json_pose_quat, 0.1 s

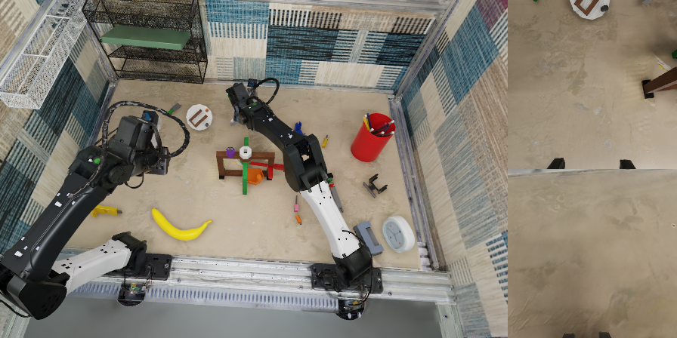R 571 6 44, 70 -6 -71, -9 -100 0, 13. L 238 228 240, 61 -11 -78, -10 -99 6, 33. Camera -184 -28 946, 49 1 -87, 6 -100 2
{"right": {"position": [0.571, 0.006, 0.044], "rotation": [0.017, 0.924, -0.043, 0.380], "gripper": 0.013}, "left": {"position": [0.238, 0.228, 0.240], "rotation": [0.046, 0.943, -0.035, 0.328], "gripper": 0.033}}

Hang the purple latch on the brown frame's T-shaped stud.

{"right": {"position": [0.557, 0.014, 0.088], "rotation": [0.000, 0.928, 0.002, 0.373], "gripper": 0.000}, "left": {"position": [0.240, 0.189, 0.252], "rotation": [0.087, 0.941, -0.044, 0.323]}}
